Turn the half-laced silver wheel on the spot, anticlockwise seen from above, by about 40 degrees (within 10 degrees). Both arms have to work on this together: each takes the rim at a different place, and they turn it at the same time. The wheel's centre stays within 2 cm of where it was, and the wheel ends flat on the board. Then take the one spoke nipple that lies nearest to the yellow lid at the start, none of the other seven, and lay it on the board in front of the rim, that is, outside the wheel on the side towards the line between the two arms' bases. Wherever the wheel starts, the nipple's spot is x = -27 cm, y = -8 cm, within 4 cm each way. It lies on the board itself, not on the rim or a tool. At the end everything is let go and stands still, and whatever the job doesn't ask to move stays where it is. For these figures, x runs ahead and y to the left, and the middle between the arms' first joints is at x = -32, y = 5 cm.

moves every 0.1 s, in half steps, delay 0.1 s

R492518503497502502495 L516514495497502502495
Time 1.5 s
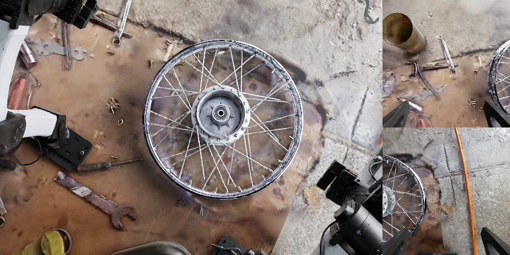C581 R586749261524589540585501447095 L439748361524588540584502445095

R484534505493502504495 L531530489493502504495
R474556508490506507488 L550546481490504507488
R468560509490506507490 L557554482488502508490
R468558509489508505494 L558554483488498508495
R472556509491510504490 L558556486489496509490
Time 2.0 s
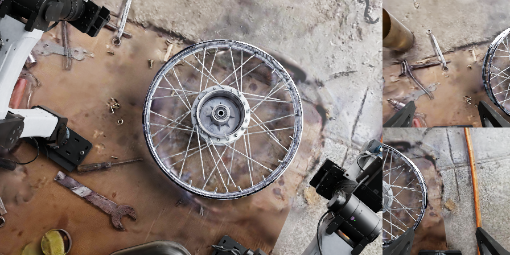C581 R581761263518593532585502447081 L449757356523592531580500439081

R473558510491512504490 L559556488489496509491
R473558510491514504495 L559556488489496509495
R473558510492514505490 L559556488489496509490
R473558510492512505490 L558558486489496509490
R473562510490512507494 L557556484489496509495
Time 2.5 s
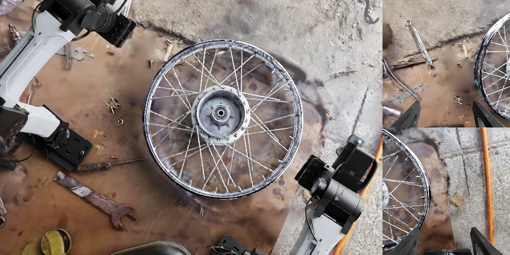C581 R575773265515596523583501444065 L461767351518596522578500437065

R473564513488512508490 L558558483490496511490
R473568513488512508490 L560560482490498511490
R473570513487512509495 L559562480489498512495
R473570513487512509493 L552566480489498512493
R473568518487512509493 L546568479489498512494
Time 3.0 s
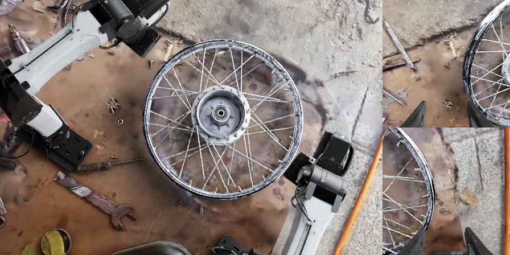C581 R569786267510598515580501440051 L473779347512598513576500435051

R475564516488510508500 L542564480490498511500
R481546510491508504500 L529548486493498507500
R484538508493508504500 L522542486493498507500
R486534507493508504500 L515538486493498507500
R486536504492506505500 L513538484493500507500
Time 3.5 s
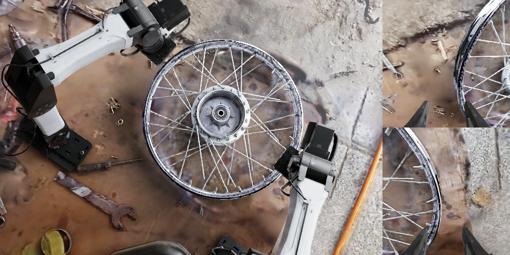C581 R565797270506599509577501437046 L481790344507599508575500434047

R485532503491504504500 L511538483493500507500
R486526500492504505500 L509532485493500507500
R487522499493504504500 L507526486493500504500
R488520496493502504500 L506524487493500504500
R485520495492502505500 L503524486494500506500
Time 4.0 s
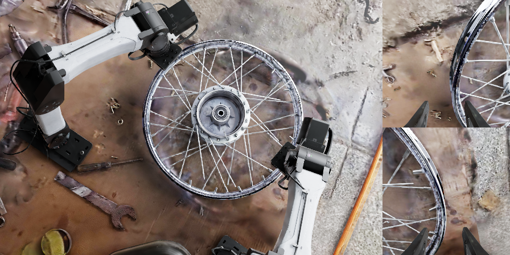C581 R564801273505600507576500435046 L483795342504600506574501433047

R483520497492502505500 L505526485493500507500
R485520495492502505500 L505526485493500507500
R487514494493502504500 L501520487494498506500
R489510490493500504500 L498512489495498503500
R488508489493500504500 L496508491
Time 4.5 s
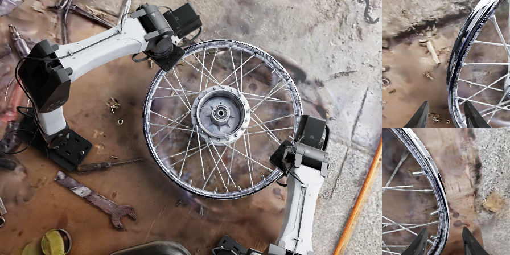C581 R563804274505600505575500434046 L485798342503600505574501433047

R490508488493500504500 L495508489495500503500
R490508488493500504500 L493506490496500505500
R490508488493500504500 L493506490496500505500
R491506489495500503500 L495506492
R492504491 L496504493
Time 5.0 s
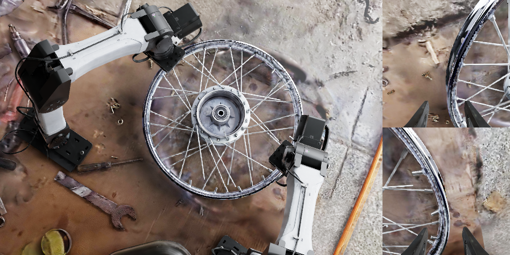C581 R563804273504600504575500434046 L485798341503600504574501433047

R495502492 L497504495
R498500494 L495504496
L496502498
hold
hold
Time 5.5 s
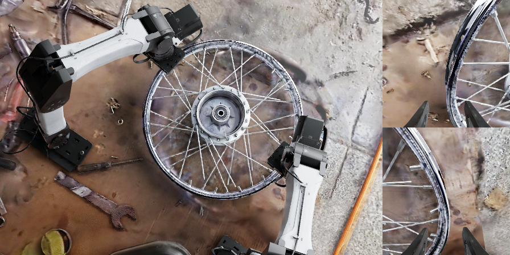C581 R562805272503600503575500434046 L484799341502600503574501433047

hold
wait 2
R493514497497500502500 L503514493497500502500
R488528496 L506526487495502503500
R484536494493500504500 L506534484493502504500
R487528502 L508524490
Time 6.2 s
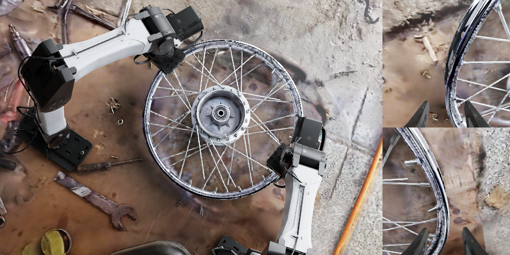C581 R560808270502600499575498434046 L484802339499600501574501432047

R494522509 L509518499
R498520511 L508514502
R499522510 L508516502
R499524510 L508518502502500499500
R500522512503500501500 L509516503
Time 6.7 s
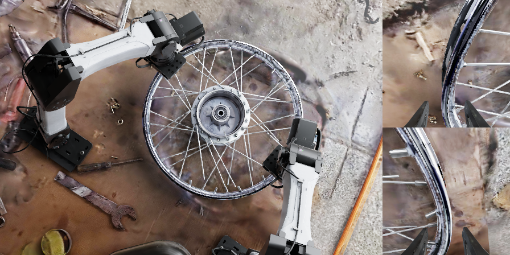C581 R559812270501600498575498434046 L484805338498600499574501432047

R500520512 L509518503
R499518510 L507516503499500498500
R499514510 L507510503
R501510509 L507506503
R501506509503500501495 L505504504502500496495
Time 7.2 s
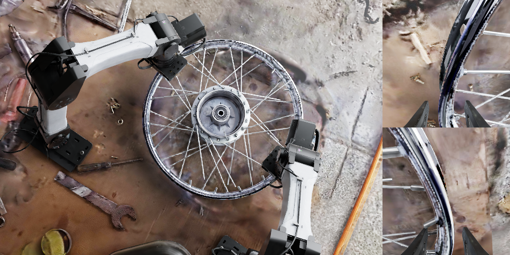C581 R559815270500600498575499434046 L484808338497600498574501432047

R500504507501500502495 L505502504503500498495
R500504507500500500490 L503502505502500499490
R502504506500500500490 L506498506502500496490
R502502506502500499490 L505498504502500496490
R502498506502500499490 L505498504502500499490
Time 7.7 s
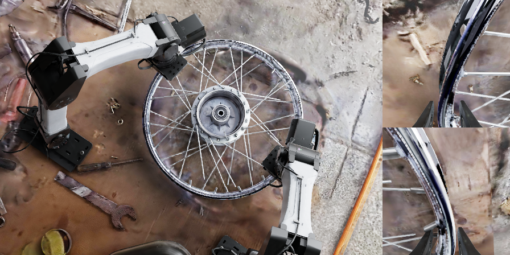C581 R559815270500600498575499434032 L485808338498600499574501432032

R502498506502500499490 L501498502502500499490
R501498504502500499490 L501498502500500500490
R501498502500500500490 L501498502500500500490
R503498501499500498490 L500498500500500500490
R503498501499498498495 L500498500500500500495
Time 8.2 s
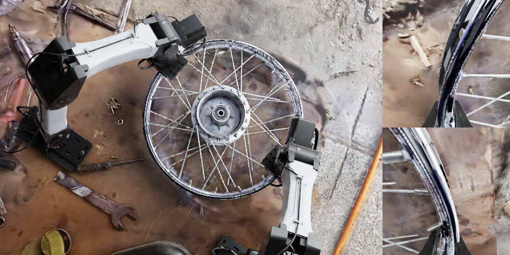C581 R559815271499600499574501432020 L485809338498600500573501431020

R503498501499496498495 L500498500499498498495
R504498499499494498495 L503498498499498498495
R504498499499494498505 L503498498499498498505
hold
hold
hold
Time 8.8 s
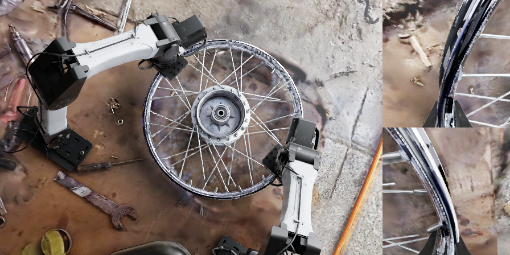C581 R559815271498600499574501432020 L485809338497600500572502431019

hold
hold
L503498498
hold
hold
hold
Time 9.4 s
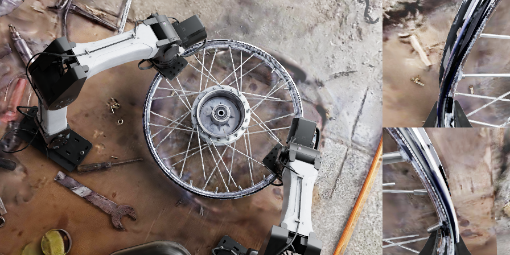C581 R559815271499600499574501433020 L485809338497600500572502431019

R503488501 L499484498
R505478504500498500500 L496468498500498500500
R508478509500494500500 L493468493500492500500
R510480512500490500500 L491468487502490499500
R513480516498488501500 L487470484503484498500
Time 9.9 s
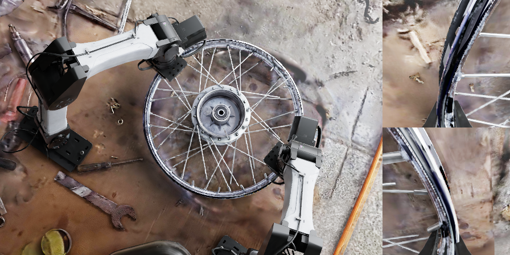C581 R561815273499600500577501436020 L484809337495600498574502433019

R515480519498484501500 L482470480505480497500
R516482521498482501500 L480470477504478495500
R515482519499482503500 L480470473504478495500
R514482517499484503500 L480468473504478495500
R513484516499484503500 L480468470504478495500
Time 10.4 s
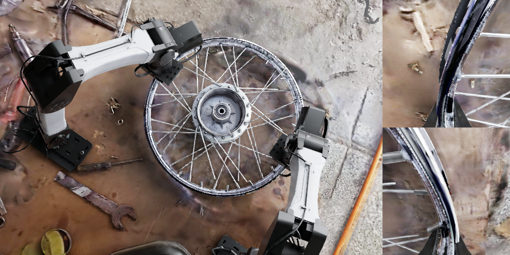C581 R565815279500600500584501446020 L480809333495600498582503442019

R510484515497484502500 L480468470504478495500
R512484514497484502500 L482468469506478494500
R512482514497484502500 L484470468506478494500
R510482512497484502500 L486470468506480494500
R510484512497486502500 L487470470506480494500
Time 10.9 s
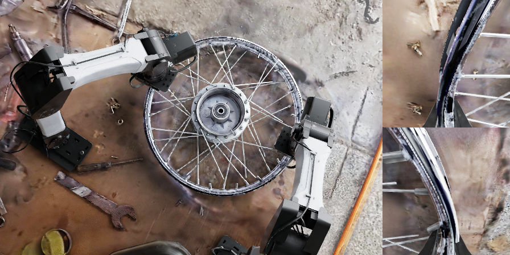C581 R567815285499600501590501457020 L477808328494600498588504453019

R512484514497486502500 L489468472506480494500
R510482515497486502500 L490468471504480492500
R510482515496486501500 L490468471504480492500
R508482516496486501500 L490470471504480492500
R508482516496486501500 L492468469506480491500
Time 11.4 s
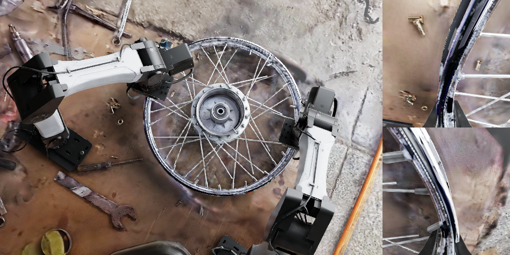C581 R570815292499600501595501470020 L475808321493600497594505466018

R508484516496486501500 L492468469506480491500
R505484516496486501500 L492468469506480491500
R505484516496486501500 L494470473506480494500
R505484518496486501500 L492470474506478494500
R505484518496486501500 L494472476507478493500
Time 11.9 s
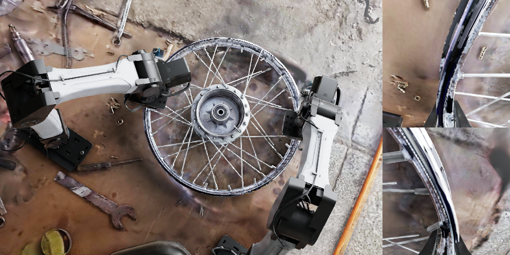C581 R572815298498600500599502483020 L473808314494600497597506478018

R502486518496486501500 L494472476507480493500
R500486507496490501500 L493472483507484493500
R499488503496494501500 L495474489506486494500
R498488501496494501500 L495474492507488493500
R499488506496494501500 L496476491507488493500
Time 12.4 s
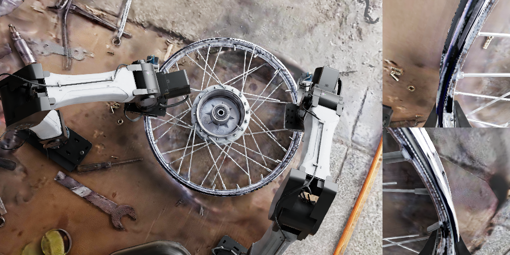C581 R573815302498600500600502492020 L473808309494600497599505487018

R499490503496494501500 L495476492507488493500
R498490501496496501500 L496478493506488494500
R500492500496496501500 L496480493507490496500
R499492496 L496480498507492496500
R500492493 L496480501507494496500
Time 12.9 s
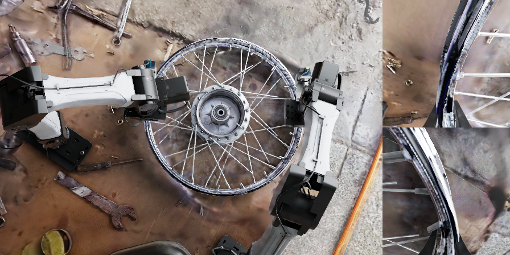C581 R573815306498600501600502498020 L473808307494600496600505493018

R500492488 L496478505506496494500
R500492488 L496478505506496494500
R500492488 L497480507506496494500
R500492488 L496480505506496494500
R500492488 L497480507507498496500
R500492488496504501500 L498480508507498496500
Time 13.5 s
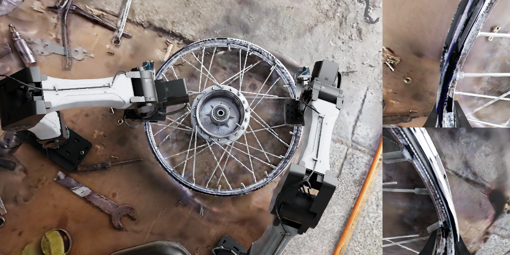C581 R572815306498600500600502500020 L473808305495600496600504495018

R501492487497506499500 L498480508507500496500
R501492490497506499500 L500482512507500496500
R502492492 L500482512508502497500
R504492495 L502486513508502497500
R504490499 L503488515508502497500
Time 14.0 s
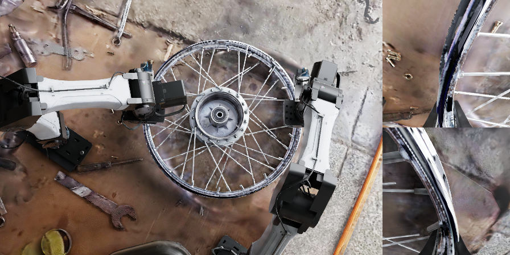C581 R572816304497600498600503498019 L472807305496600495600504495019

R504490502 L504488514508502497500
R504490502 L504488514508502497500
R505492504 L504490514508500497500
R506492506 L507490514508500497500
R506492506 L507492514508500497500
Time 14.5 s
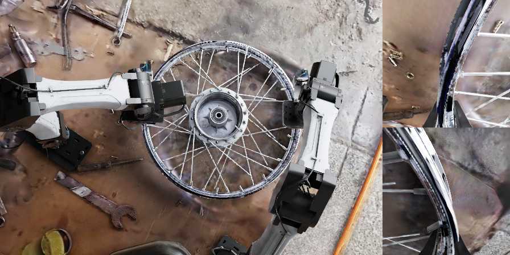C581 R571816304496600496600504497019 L471807305496600495600504494019

R506492506505498497500 L509492513506500498500
R506492506 L509492513506500498500
R506494506 L508498512505500497500
R506498506 L508504512505500497500
R506500506 L507508510
R506500506505498497527 L508508509505500497528
R506500506505498497527 L508508509505500497528
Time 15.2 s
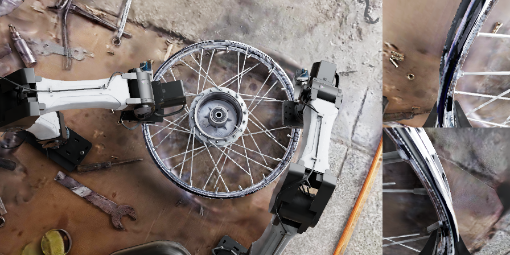C581 R572815303497600496600502498024 L472806306497600498600503495024

R501508509504502502516 L502524496497502502516
R484536513500506512500 L478572474484506523500
R480554513498508516500 L470594465478508531500
R478554514499508517500 L470588465478508529500
R480552513498506516500 L474572464479508523500
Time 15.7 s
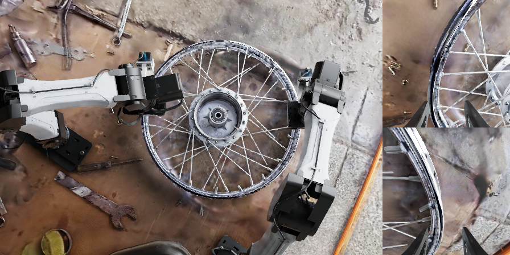C581 R575809303506600499600494501045 L475801310504600507600496498046

R478550510497506517500 L483548470482508517500
R478550510497506514500 L493526478487506509500
R478550510497506514500 L496514486492504505500
R479550509497506514500 L495506492
R479550509497504514500 L495504496
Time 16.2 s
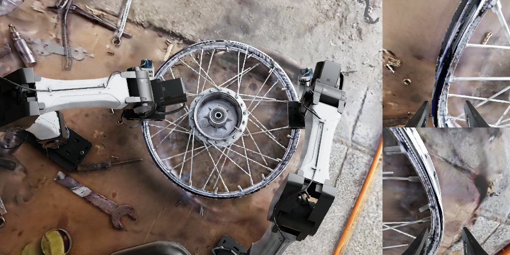C581 R575809303505600499600495500045 L473807307499600499600501495046

R478550510497504514500 L494504499
R478550510497504514500 L496502501
R479550509497504514500 L496500501
R479550509497504514500
R478534510497504514500 L498480501
R478518510497504514500 L498462501
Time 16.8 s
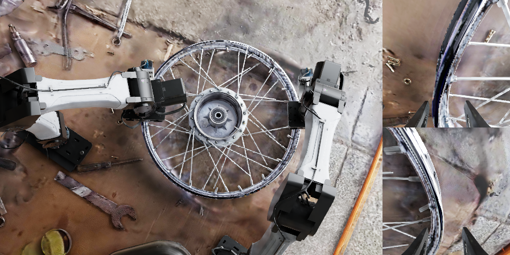C581 R575809303505600499600495500045 L472807307497600498600503495046

R479484509497504514500 L487436487
R482452509499504513500 L478416474
R488434496502504513500 L455434453498498497500
R494434480504504514500 L440458441495494496500
R495450470502504513500 L442484447493492500500
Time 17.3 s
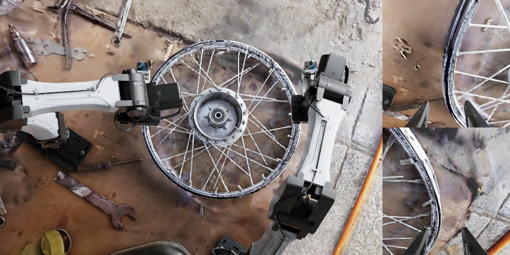C581 R576801304504600500600496499045 L468797301499600498600501492046

R503444465506502513500 L438508445489490502495
R511438466512500511500 L444518444488490500495
R510444472514498510500 L453518447491490497495
R512446471514498510500 L469526453491490494493
R506456472511496510500 L483534463490488492494
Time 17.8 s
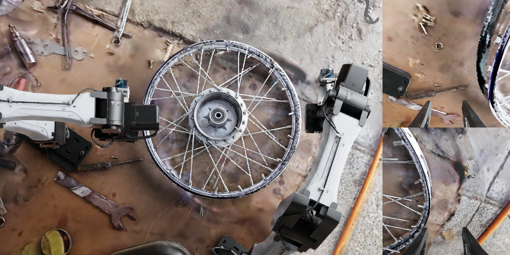C581 R582790297504600504600496496045 L456802291495600493600505493037

R502462475509496511500 L488540467490488492500
R498470479509496511500 L497532473492490491500
R496472486509496511500 L505522478492492488500
R492476491509496511500 L508518480492492488500
R489478495509496511500 L508516483493492490500
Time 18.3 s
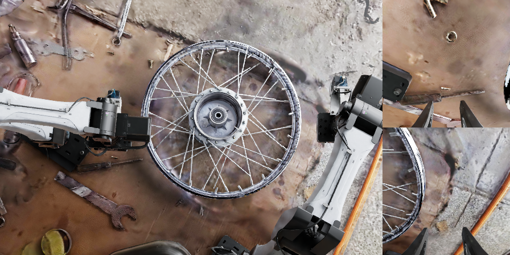C581 R586785292504600506600496497045 L451809287494599490600506495035

R489480498511496510500 L507512486495494492500
R490478499511498510500 L507510486495494492500
R491478501511498510500 L506508487495494492500
R491480501511498510500 L504510488496494493500
R491480504510498508500 L507508488497496492500
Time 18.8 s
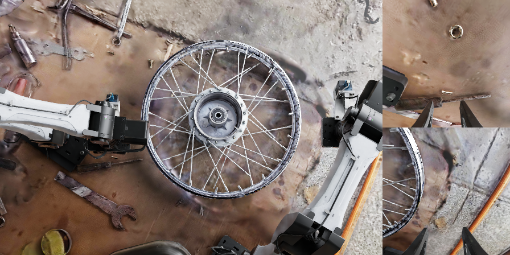C581 R588782289503600507600497497045 L450813285495599487600505497035

R487482506510498508500 L508502490497496492500
R487484509510498508500 L509498492497496492500
R485486510510498508500 L508494495497496492500
R486488512510498508500 L508494495498496494500
R486488512510498508500 L507494496497496495500
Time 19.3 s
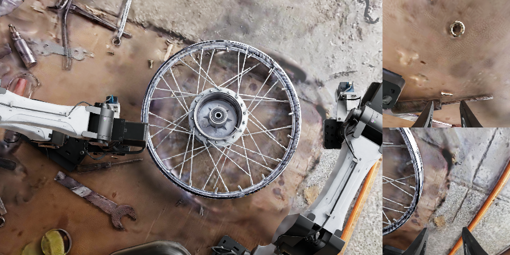C581 R588782288503600508600497498045 L450814284496599487600504497035

R486488512510500508500 L507494496497496495500
R488488510509500506500 L505496497498496497500
R491492508508500504500 L503496498
R494496506
hold
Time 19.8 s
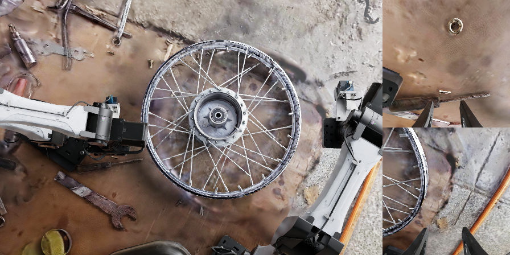C581 R586780290500599512600500498045 L451814284498599486600502498035

hold
R503504501
R503504501
R503504501
hold
hold
hold
R501504497
R501504497
R501504497
R501504497
R501504497
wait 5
L501504497500502500500
L500508493
L498512489500504500500
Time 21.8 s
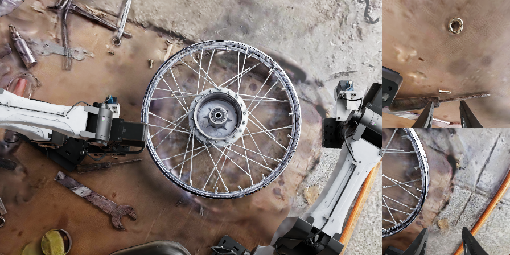C581 R586780290499599513600501498045 L451814283498599486600502498035

L498518489
L496520491500502500500
L493526493
L492528496
L493530497
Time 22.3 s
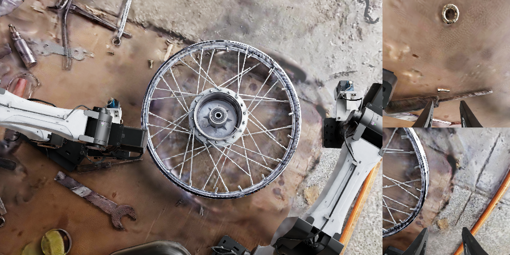C581 R586780290500599513600501498045 L451815281499599486600500495035

L493530497
L495528496
L494526499
L496526501
L494526502
